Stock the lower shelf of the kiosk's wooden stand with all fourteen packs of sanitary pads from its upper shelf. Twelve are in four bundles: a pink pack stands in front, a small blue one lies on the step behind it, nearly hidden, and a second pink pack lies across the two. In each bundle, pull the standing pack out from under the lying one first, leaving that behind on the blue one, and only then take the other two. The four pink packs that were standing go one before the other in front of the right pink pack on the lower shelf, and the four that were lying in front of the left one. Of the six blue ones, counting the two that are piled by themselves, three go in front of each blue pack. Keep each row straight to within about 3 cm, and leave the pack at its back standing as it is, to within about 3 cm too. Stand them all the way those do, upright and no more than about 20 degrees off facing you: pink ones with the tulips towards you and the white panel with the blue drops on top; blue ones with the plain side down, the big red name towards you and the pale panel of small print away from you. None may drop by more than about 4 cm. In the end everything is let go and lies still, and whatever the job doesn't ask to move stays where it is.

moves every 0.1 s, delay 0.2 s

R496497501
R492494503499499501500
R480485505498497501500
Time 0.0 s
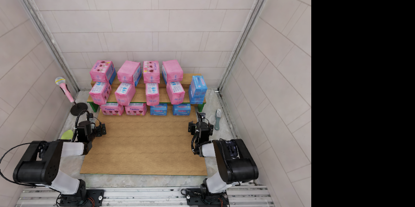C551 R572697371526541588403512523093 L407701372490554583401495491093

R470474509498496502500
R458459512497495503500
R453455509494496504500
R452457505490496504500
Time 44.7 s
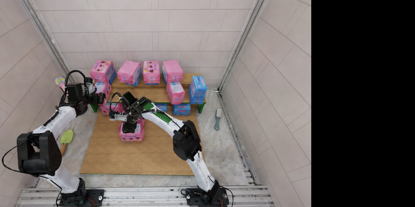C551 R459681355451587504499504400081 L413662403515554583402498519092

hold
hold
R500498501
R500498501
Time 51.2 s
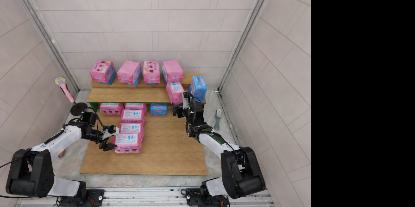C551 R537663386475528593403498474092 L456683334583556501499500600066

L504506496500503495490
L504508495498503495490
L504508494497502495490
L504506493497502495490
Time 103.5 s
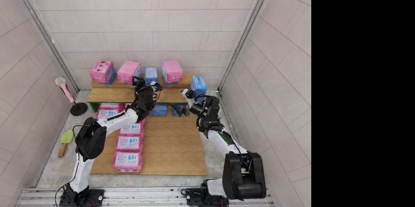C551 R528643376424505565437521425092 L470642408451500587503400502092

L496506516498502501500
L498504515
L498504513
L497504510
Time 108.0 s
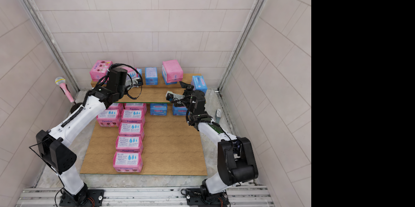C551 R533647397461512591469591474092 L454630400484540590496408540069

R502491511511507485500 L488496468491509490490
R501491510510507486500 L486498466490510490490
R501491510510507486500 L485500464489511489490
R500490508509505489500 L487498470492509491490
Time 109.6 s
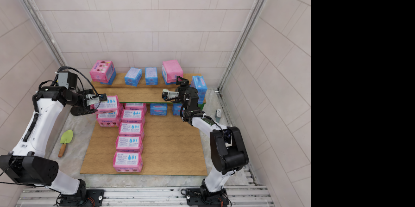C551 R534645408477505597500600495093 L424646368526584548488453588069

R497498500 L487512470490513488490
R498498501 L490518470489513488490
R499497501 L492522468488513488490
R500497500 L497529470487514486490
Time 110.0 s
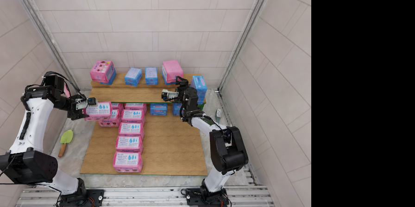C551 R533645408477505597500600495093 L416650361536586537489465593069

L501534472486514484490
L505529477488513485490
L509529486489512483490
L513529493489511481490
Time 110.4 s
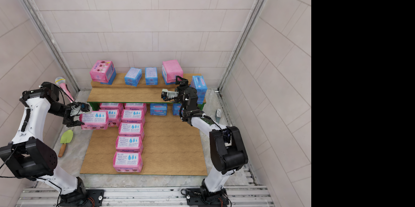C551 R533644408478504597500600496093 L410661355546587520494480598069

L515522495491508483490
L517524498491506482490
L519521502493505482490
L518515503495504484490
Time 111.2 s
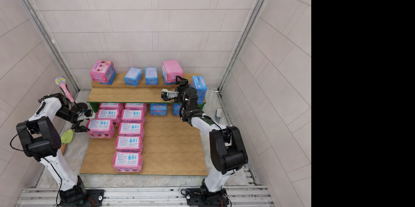C551 R533644408478504597500600496093 L412682357563578499502499600069

L512511499500501492490
L512507499500501493490
L511504498500501493490
L512503497499501493490
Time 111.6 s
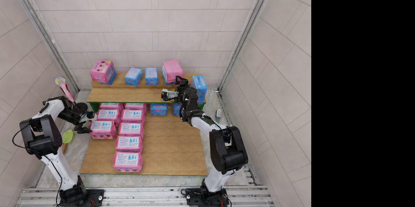C551 R533644408478504597500600496093 L412689359564576499503499600069

L512502495498501493490
L512502495498501493490
L511505495498501494490
L510506495498501494490
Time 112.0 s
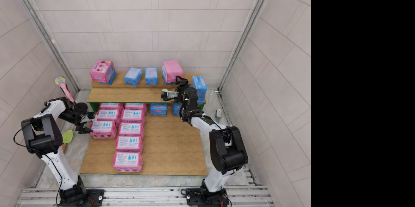C551 R533644408478504597500600496093 L413691360565576500502498600069

L509505494498502495490
L508504494498502496490
L508503493498502497490
L507503493498502497490
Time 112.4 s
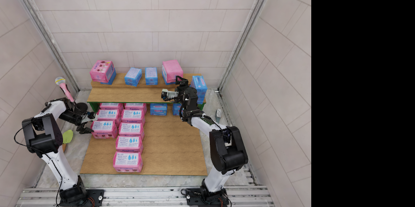C551 R533644408478504597500600496093 L413692361567574501502498600069

L507503493498502497490
L506502493498502498490
L505502494498502499490
L504501494
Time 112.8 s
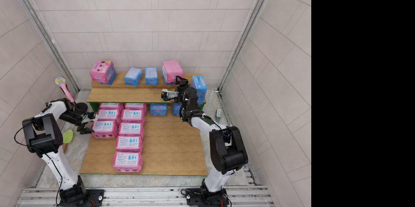C551 R533644408478504597500600496093 L414692361569573501502497600069

L501501495
L500500496
L499500496
L499500497
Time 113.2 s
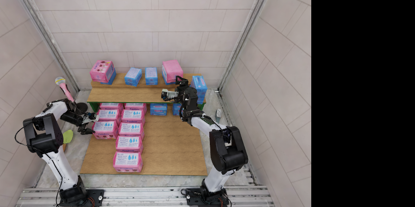C551 R533644408478504597500600496093 L415692360569572500503497600069

L499500497
L499500497
L499500497
L499500498
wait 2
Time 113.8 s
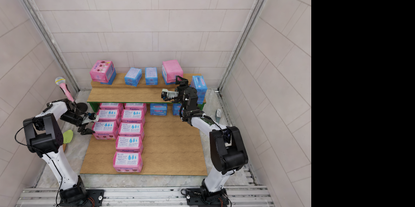C551 R533644408478504597500600496093 L416692360569572499503498600069

hold
R499501505 L499500500499500500514
R498501509 L499500500500500500513
R496501520 L499499500500500500511
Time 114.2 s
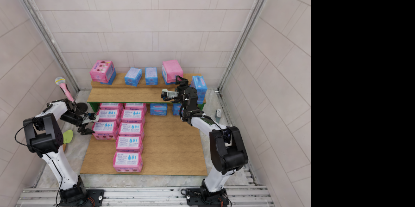C551 R533644408478504597500600496093 L416692359569572499503498600069

R493501532 L500495504
R492506538 L501485505503499499500
R493514536497501500500 L501478505503499499500
R495516529496501499500 L501475505504499499500
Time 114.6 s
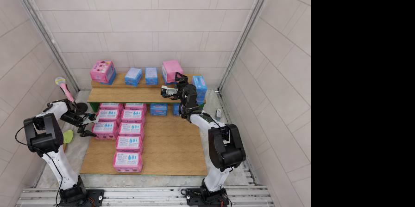C551 R532640413478500597499600500093 L415693358568573496504502600081

R496514523496501499500 L501473505504499499500
R498512518497501500500 L501474505504499499500
R499512515497501500500 L501473506505499499500
R499513513 L501474505506499499500
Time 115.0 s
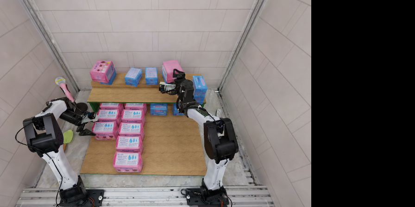C551 R530641420478501597499600499093 L415690358569573494504504600081

R499513513 L501476505506499499500
R500513512 L501478505506499499500
R500513512 L501476506507499500500
R500513511 L501475506507499500500
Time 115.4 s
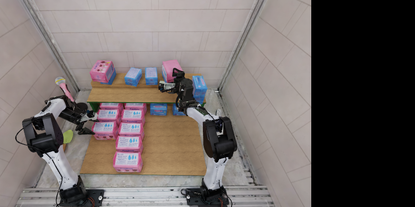C551 R529641422477501597499600499093 L415687358569572493504505600081

R500513510 L501477506507499500500
R501513509 L501479506507499500500
R501513509 L501482505507499500500
R501513509 L501483506507499500500
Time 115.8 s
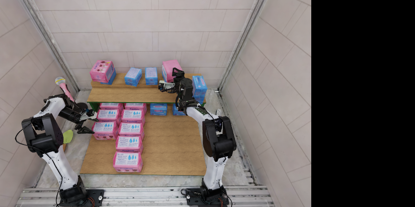C551 R529641423477501597499600499093 L415685358569572493504505600081

R501512507 L501484506508499500500
R502508504 L501484507508499500500
R502502502 L501486506507499500500
R502498501 L501491506505499499500
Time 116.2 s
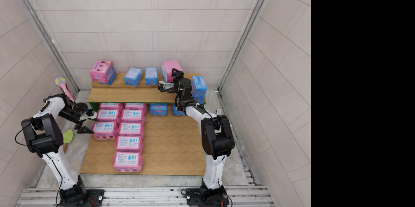C551 R529644424478504597500600496093 L415683358569572494504504600081

R502498501 L501497505503499498500
L502500504
L501500503
L500501503
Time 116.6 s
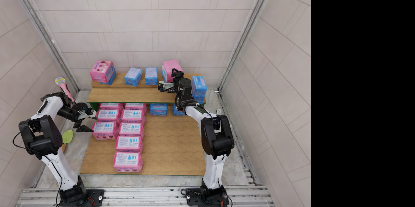C551 R529645425478504597500600496093 L415680358568573497504500600081

L500502501
hold
L500502500
hold
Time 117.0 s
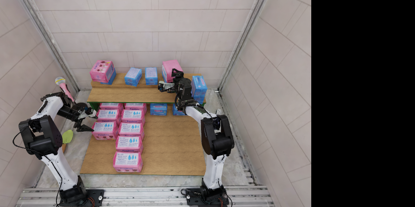C551 R529645425478504597499600496093 L415680359569572499504498600081

L500502499
L500502499
L500502499
L500502499
L500502499
L500502499
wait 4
R500500500500499500460 L502498499498499500512
R499500500500499500460 L504495498497497500512
R499502500499499499460 L509487497494493499507
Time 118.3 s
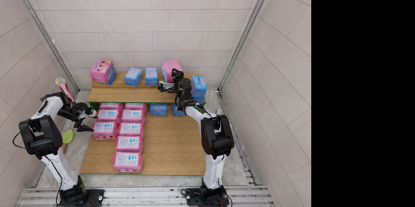C551 R529644425478503598499600497084 L416680359569572499504498600083

R499505500498500499460 L514479495491489499500
R500503500498500499460 L521469495488484498500
R500502499498500499460 L525462495486480497500
R499492498 L527461496484477496500
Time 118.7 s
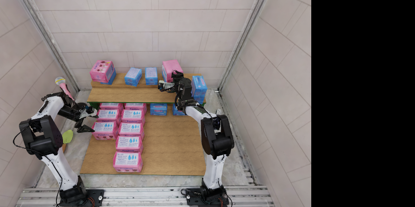C551 R529643425478502598499600498069 L417679359569572498498504600092

R499483497 L527465497482475496500
R499473492498498501490 L526469499481474495500
R498462487498497502490 L525472502481474495500
R492458474497494506490 L524472504482475495500
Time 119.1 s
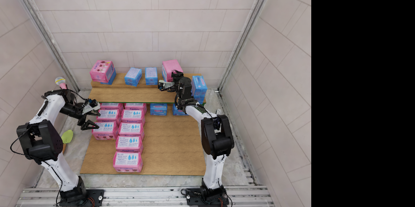C551 R529643425478504597499600496069 L425670358571571502479519596092

R484455463496492510490 L523472505484475496500
R486457465498492510490 L517476505489480497500
R479463460498491511490 L514476505491482497500
R474472457497489511490 L513477505492483497500
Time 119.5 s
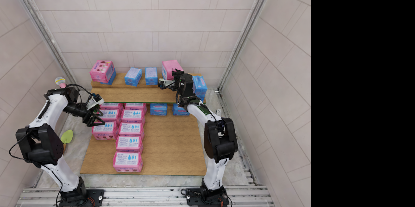C551 R528639421475511596496599487069 L432664358572569504460537584092

R470478452495488512490 L514477504491484497500
R476477461497490510490 L512479504495488498500
R478475460498490511490 L512476504496487498500
R480477458497491512490 L513473505496486498500
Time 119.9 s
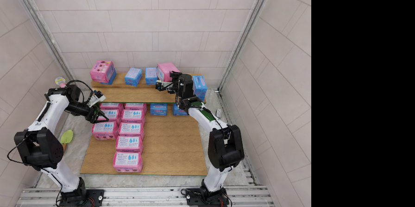C551 R521637411466517593489597478069 L436660358573568506449548572092

R478480452495490512490 L515471504495485498500
R474482449494488513490 L516469504495483497500
R474483449493488514490 L515468505494482497500
R477486453493489513490 L513469506495483497500
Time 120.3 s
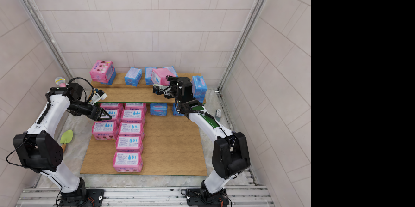C551 R515637400458522588483593468069 L440657357573568507442557559092

R477490453492489513490 L513470506495483498500
R476492453491489513490 L514470507495482498500
R477493454491489513490 L513471507496483498500
R477491453491488513490 L512471507496481499500
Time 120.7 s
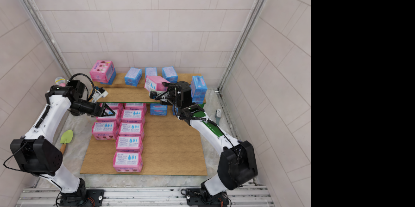C551 R508639388448528580477587455069 L445652357574566509437565542092

R478491452491488514490 L512471508495480499500
R480489456492489513490 L511473509496482499500
R480489456493490512490 L512471510495480499500
R480489457493490512490 L513469510494477498500
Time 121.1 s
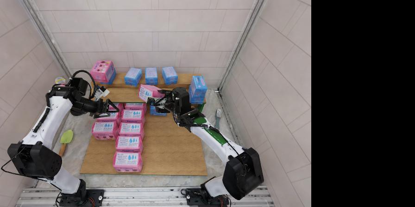C551 R502642376438533571474577442069 L450647356574566512434571524092

R483489462494491511490 L516467508493475498500
R487488468495492510490 L517464507493473497500
R492485477498494508490 L517462508493472496500
R495484483501496507490 L516462508493471496500
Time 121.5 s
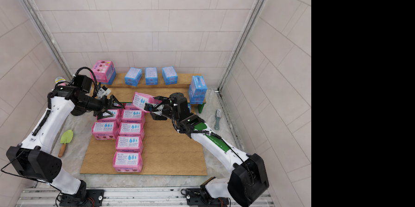C551 R496644365430535562473568432069 L456643355573567515432574501092

R496483486503496505490 L516462507493470495500
R497483488504497505490 L515461506493470495500
R497481489504497505490 L514462506494470494500
R497481489504497505490 L513463507494469494500
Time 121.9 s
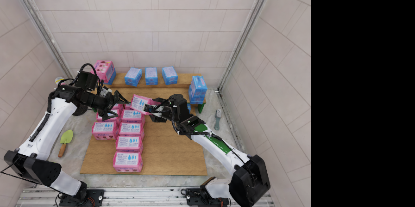C551 R495645363428536560473564428069 L464637353571568520437573475092

R497481490505497504490 L512469509494469493500
R498483491505497504490 L512473511494469493500
R498488495504498503490 L510479515495471494500
R499494499 L510482518497474494500
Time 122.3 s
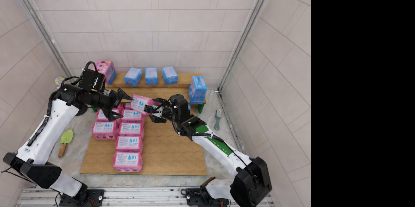C551 R495643361427534559473564429069 L470632352567569526447570451092

R499498501 L508487521500479495500
L507492523502483496500
L506493523504487497500
L506493521505489498500
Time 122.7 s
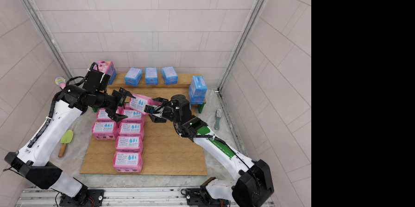C551 R494640360425531559472566430069 L474631352564570531460565435092

L505493519505491498500
R500502501 L505494518506493498500
R500502501 L505494517506494498500
L506495516506495499500
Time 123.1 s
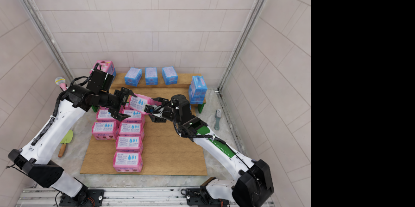C551 R494640360425530559472566430069 L476632354563570533465564431092

L505494515506495499500
L503493515507496499500
L501491514507496499500
L501491513507496499500
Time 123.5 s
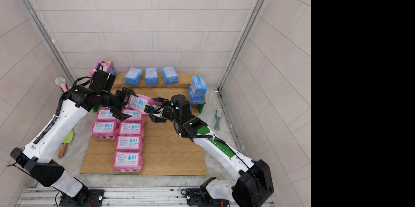C551 R494640360425530559472566430069 L477633355562571534466563430092

L501491513507496499500
L501491513507496499500
L501492511506496499500
L500494507504497499500
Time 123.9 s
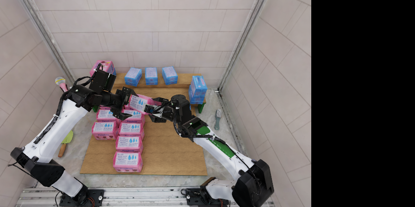C551 R494640360425530559472566430069 L477633356562570535466564431092

L500496504
L500497501
L500498499
L500499498
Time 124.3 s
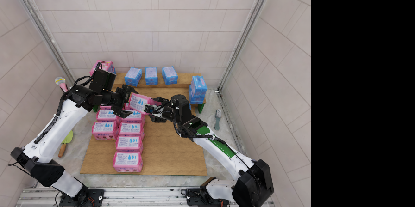C551 R494640360425530559472566430069 L477631359562568540469568433092

L500499498
L500499498
L499499498
L499499498
L499499498
L499499499
L499498499
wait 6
L501501501
L504504502
L509509506
L513514509501500501500
L516516511
L515517513
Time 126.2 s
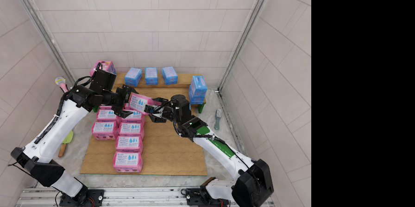C551 R494641360425531559472566430069 L478632359562568540469568433092

L514517514
L512519514
L512519513
L511517512
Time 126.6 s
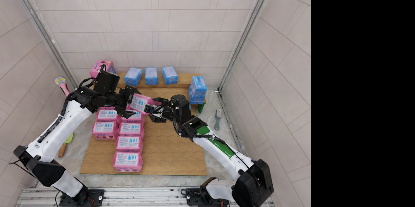C551 R494641360425531559472566430069 L481634360562567541469569435092

L511517512
L511517511
L510516509
L509515508
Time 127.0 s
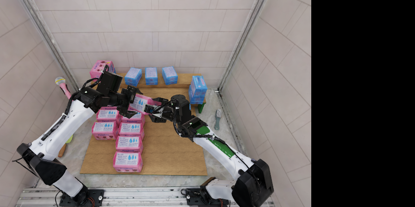C551 R494641360425531559472566430069 L482636361562567541469569435092

L507513507
L506513507
L506513507
L506513507
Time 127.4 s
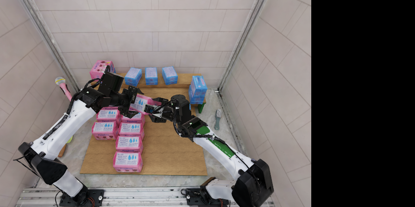C551 R494641360425531559472566430069 L483636362562567542469569435092

L505512505
L503507503
L501501501
L500498501
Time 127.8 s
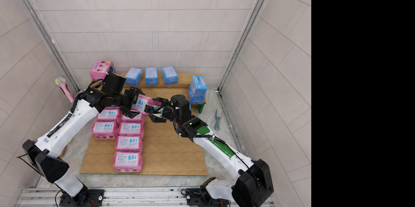C551 R494641360425531559472566430069 L485640363561568540469568433092

L500498500
hold
hold
L500499500500500500460
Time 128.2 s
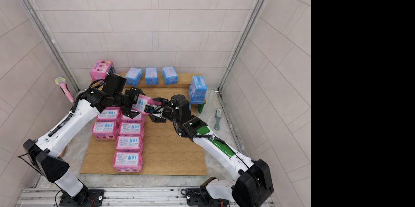C551 R494641360425531559472566430069 L485640364561568541469568433092

L500499500500500500460
L500499500500500500460
L500499499500501500460
L500499499500501500460
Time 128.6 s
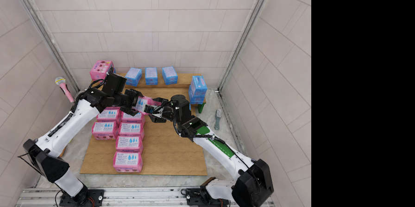C551 R494641360425531559472566430069 L485640364561568541469568433069

L500499499500501500460
hold
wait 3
R500500500499500500525
R500499500499500500525
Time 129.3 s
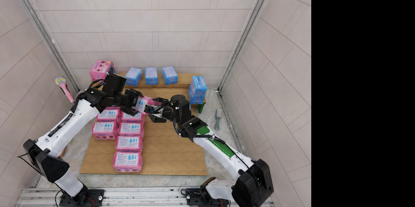C551 R494641360425531559472566430069 L485640364561568541469568433069

R500500500499500500522
L500497502
R500502499 L500496502
R500502500 L501496502
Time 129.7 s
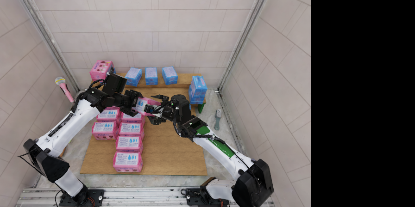C551 R494640360425530559472566431092 L485641363560569540468567433069

L501496501
R502501498 L501496501
R504500497 L501496501
R513497490 L501496501
R521493483 L501496501
